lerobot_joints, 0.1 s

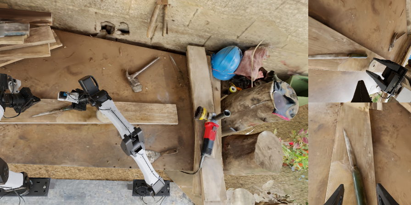R joints 42 149 144 -52 -33 -46, 400 170 119, -1 72 -69, 99 9 9, 51. L joints 13 93 80 -57 35 -33, 373 295 184, 40 -50 -77, 49 -59 64, 0. Camera 14 11 1147, 38 -25 -89, 1 -96 28
{"right_j1.pos": 42.0, "right_j2.pos": 148.6, "right_j3.pos": 144.4, "right_j4.pos": -51.5, "right_j5.pos": -32.6, "right_j6.pos": -45.9, "right_grip.pos": 54, "left_j1.pos": 13.0, "left_j2.pos": 93.4, "left_j3.pos": 80.1, "left_j4.pos": -57.1, "left_j5.pos": 35.5, "left_j6.pos": -33.1, "left_grip.pos": 0}

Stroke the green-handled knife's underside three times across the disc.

{"right_j1.pos": 42.3, "right_j2.pos": 152.0, "right_j3.pos": 145.2, "right_j4.pos": -50.3, "right_j5.pos": -31.8, "right_j6.pos": -44.6, "right_grip.pos": 55, "left_j1.pos": 13.0, "left_j2.pos": 93.4, "left_j3.pos": 80.1, "left_j4.pos": -57.1, "left_j5.pos": 35.5, "left_j6.pos": -33.1, "left_grip.pos": 0}
